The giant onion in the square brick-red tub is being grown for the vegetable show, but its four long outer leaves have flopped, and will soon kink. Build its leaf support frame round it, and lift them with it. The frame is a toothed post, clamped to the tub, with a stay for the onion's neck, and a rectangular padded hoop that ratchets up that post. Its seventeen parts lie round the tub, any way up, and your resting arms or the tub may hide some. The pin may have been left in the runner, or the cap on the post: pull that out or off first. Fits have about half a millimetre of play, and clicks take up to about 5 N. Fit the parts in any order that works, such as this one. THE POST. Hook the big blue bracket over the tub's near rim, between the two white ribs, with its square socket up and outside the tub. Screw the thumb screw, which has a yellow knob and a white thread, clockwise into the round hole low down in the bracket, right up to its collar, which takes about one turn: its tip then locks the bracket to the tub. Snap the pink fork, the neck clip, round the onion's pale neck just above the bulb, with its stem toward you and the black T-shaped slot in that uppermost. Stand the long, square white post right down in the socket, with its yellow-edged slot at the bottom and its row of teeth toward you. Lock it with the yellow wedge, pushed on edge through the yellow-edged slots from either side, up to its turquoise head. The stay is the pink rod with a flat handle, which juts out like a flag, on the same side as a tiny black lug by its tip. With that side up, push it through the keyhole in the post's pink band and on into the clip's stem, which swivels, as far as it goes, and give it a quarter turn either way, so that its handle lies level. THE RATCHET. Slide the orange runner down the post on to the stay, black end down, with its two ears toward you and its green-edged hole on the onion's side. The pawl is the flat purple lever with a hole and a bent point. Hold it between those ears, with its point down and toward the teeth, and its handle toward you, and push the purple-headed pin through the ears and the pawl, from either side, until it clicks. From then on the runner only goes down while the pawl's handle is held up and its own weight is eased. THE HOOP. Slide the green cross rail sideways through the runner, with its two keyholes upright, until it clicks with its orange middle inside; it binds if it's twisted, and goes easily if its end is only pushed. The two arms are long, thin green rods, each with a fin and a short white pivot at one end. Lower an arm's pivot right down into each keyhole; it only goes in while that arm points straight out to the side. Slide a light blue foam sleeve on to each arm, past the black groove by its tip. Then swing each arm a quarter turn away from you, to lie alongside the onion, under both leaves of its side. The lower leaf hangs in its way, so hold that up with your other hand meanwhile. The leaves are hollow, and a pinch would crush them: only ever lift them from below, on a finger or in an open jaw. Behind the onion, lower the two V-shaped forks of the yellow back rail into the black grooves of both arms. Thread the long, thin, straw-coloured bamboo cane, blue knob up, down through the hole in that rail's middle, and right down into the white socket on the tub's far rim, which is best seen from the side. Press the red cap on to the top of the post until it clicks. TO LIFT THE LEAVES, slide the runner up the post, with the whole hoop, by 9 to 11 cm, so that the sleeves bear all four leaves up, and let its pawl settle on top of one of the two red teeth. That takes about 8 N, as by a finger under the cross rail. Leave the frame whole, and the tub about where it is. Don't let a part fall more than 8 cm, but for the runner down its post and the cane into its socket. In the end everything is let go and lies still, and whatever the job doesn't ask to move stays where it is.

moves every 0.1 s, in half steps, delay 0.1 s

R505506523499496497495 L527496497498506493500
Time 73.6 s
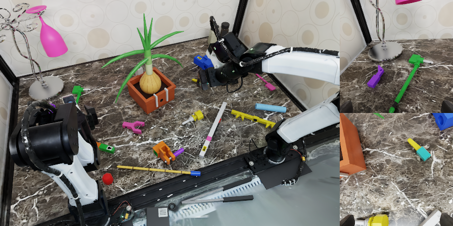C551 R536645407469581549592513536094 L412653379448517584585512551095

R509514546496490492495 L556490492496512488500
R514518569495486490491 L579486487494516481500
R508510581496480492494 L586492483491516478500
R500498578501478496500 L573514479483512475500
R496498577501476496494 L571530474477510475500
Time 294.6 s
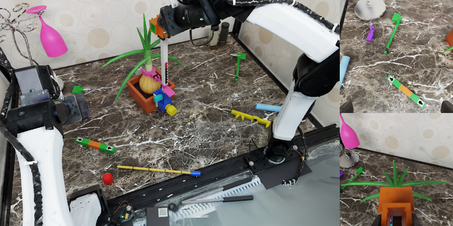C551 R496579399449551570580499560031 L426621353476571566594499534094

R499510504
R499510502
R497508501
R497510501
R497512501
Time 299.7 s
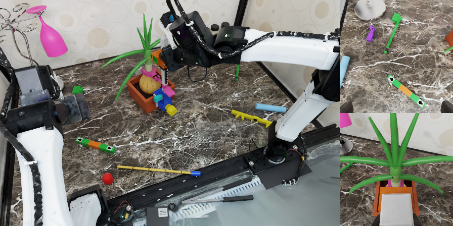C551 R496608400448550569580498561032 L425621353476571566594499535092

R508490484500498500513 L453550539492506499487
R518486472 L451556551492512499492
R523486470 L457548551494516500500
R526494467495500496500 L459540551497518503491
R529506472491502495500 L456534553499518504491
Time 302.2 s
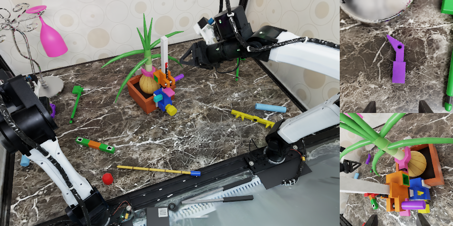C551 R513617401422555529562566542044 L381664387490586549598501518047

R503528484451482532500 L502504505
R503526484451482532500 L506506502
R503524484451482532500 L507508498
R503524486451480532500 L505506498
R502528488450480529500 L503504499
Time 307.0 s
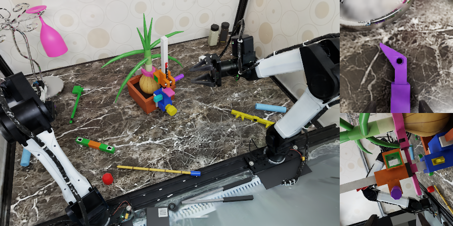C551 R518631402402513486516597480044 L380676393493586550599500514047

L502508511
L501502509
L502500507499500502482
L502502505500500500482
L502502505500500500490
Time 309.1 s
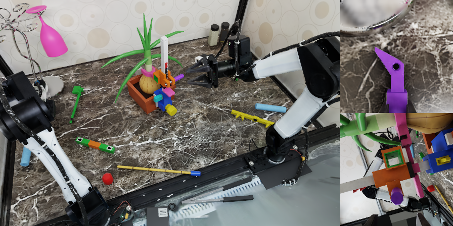C551 R513632399402513483516597482044 L380675395493587549599499514019

R467502510499508502500 L562426481505492480490
R475500510497508501500 L577432478509492474490
R479500512497508501500 L590448472507490467490
R478498509498508499500 L604460464505488461490
R484498509500508500500 L579468473504492470490
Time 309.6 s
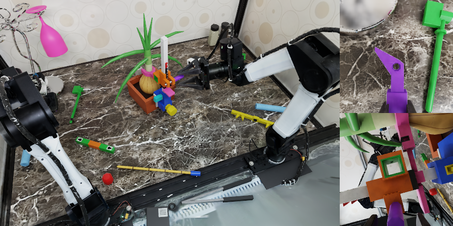C551 R507633399402512483515597482044 L391665392501585552597487521019

R492498510500508500500 L578460476507492468490
R498500512498508499500 L580458477509490467490
R499502510496506499500 L597456470509488463490
R499504508496506499500 L580460477508492471490
R499504508496504499478 L579458479508490471490
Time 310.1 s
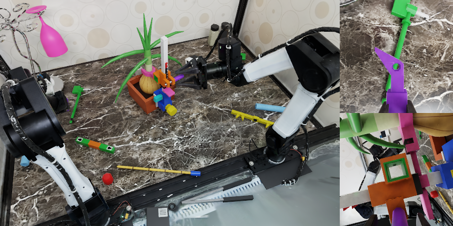C551 R506632399402512485514597482044 L405659389511582556592470526019

R500502506498504499478 L581458475507488467490
R501502503498502499489 L595458470509488463490
L574462477508492471490
R502500501500500500478 L573460479508492471490
R502500501500500500478 L577462478507490468490
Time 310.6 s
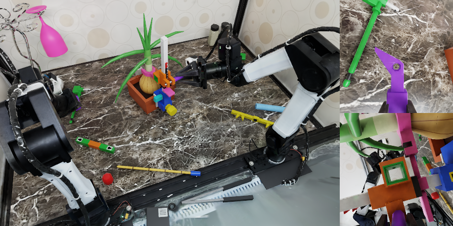C551 R506633400402512486515597481013 L417654387519578560584456531019

R502500501500500500488 L593460471509488463490
R502500501500500500488 L571464478510492472490
R501500498500500500488 L568460481510490472490
L572460483511488470490
L589456476510488465490
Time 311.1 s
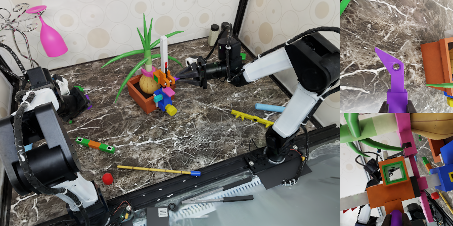C551 R506633400402512486515597481013 L431649383528572563573441535019

L566462481510490472490
L562458486512490472490
L567462483511488470490
L584460476510488465490
L563464482509490474490
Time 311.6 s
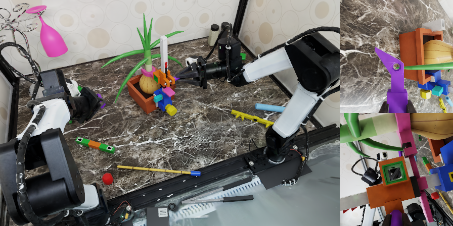C551 R506633400402512486515597481013 L446643379535564568560429536019

L558462486510488472490
L560464485509486469490
L577462478509484467490
L552466484509486475490
L546464491510482476490
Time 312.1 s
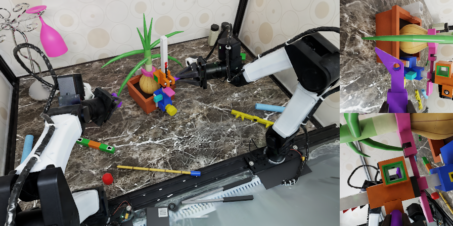C551 R506633400402512486515597481013 L461636375543555572545418535019

L549468492509480474490
L569468486509480469490
L548468491509484475490
L540468499509478474490
L546472501510476472490
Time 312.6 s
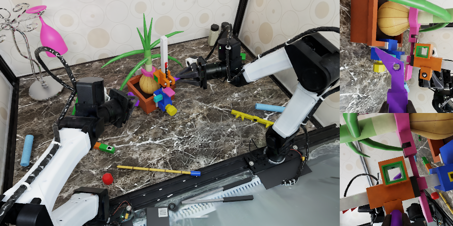C551 R506633400402512486515597481013 L474632373546546576529411537019

L567474496511478468490
L547472499512480472490
L539468509514474473490
L546470514514472471490
L564476510513476469490
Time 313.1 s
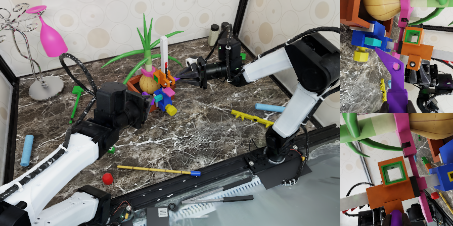C551 R506633400402512486515597481013 L488629372548538580515408535019

L540484512511478474490
L534480518512474472490
L542476519514474471490
L544480513513478475490
L548478515512480472490
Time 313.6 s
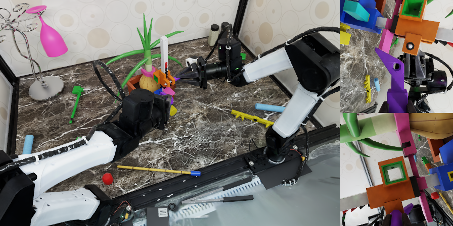C551 R506633400402512486515597481013 L503632372546532583502406535019

L540468518514478471490
L534464518514480473490
L531458519516484474490
L524454523516484472490
L520460522515486476490
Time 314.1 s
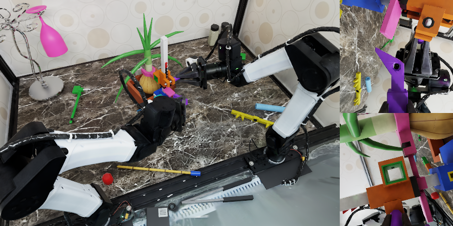C551 R506633400402512486515597481013 L513632375542524587488406531019

L505468521511488481490
L493468521510492484490
L485470520510492489490
L485474520509494493490
L482482521506496494490
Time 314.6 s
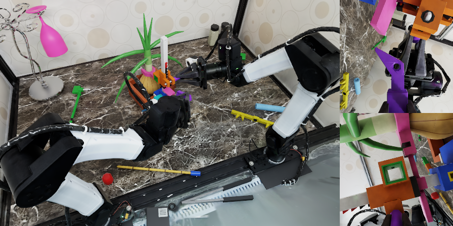C551 R506633400402512486515597481013 L513631377541520589483406529019

L482484521506498496490
L488484515506500496490
L495484509506500496490
L499484504506502496490
L497484503506500496490
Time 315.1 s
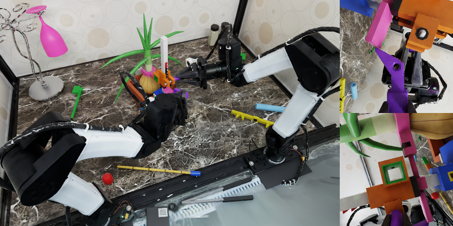C551 R506633400402512486515597481013 L512631379540519590481406528019

L497484503505500498490
L495484502
L495486502
L497488503
L497488501
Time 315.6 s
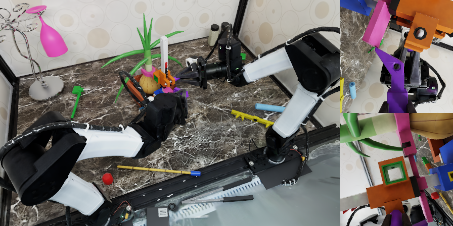C551 R506633400402512486515597481013 L511631380540518590480406527019

L500490500
L498492499
L498492499
L500492500
L500496500
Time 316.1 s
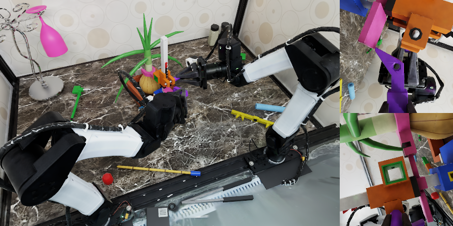C551 R506633400402512486515597481013 L511630380540517590480406526019

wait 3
R507500511500504500490
R511500523501508498490
R517500531503512499490
R517502536503514499490
R516502533503512499490
R515502531503512499490
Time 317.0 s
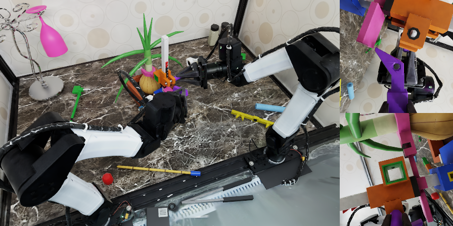C551 R506632400402512486515597481013 L511629380540517590480406526019

R515502531503512499490
R512502525503510499490
R511502518503506499490
R508500513501504498490
R506500508500502500490
R505500504500500500490
R504500501500498500490
R504500501
R504500501
R504500501
R504500501
R504500501
R504500501
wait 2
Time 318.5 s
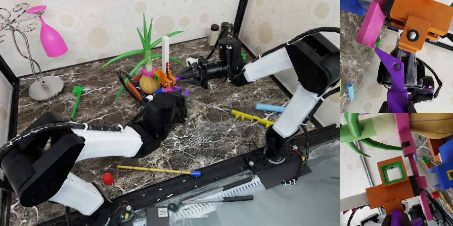C551 R507633400402512486515597480013 L511629380540517590480406526019

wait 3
R506500506
R511500510
R514500513
R514502513
R500500500
R500500500500500500490
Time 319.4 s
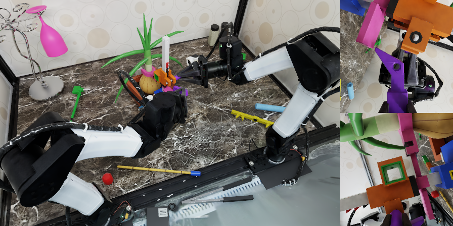C551 R507632401402512485514597481013 L511629380540517590480406526019

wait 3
R500502500
R505504504
R508506507
R513506511
R514508513
R500500500
R500500500500500500490
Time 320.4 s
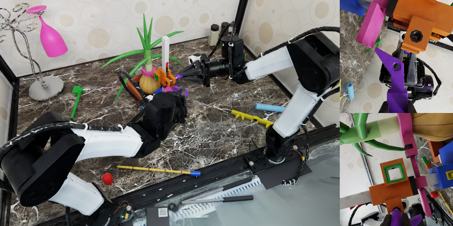C551 R510632403402511486514597481013 L511629380540517590480406526019

R495500496
R497500497
R497500497
R500502500
R504506501
R507506505
R510506508
